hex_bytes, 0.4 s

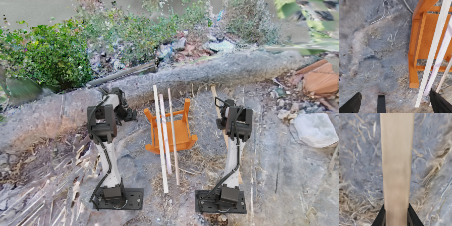R 319 1159 585, 10 98 15, 99 -11 10, 25. L -262 1035 561, 19 98 -1, 97 -19 14, 91. Camera 1330, -2 86 52, 100 2 0

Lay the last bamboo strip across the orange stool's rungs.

8867AD7BA7EF7FC7B7FFF8057A97A180B801819000
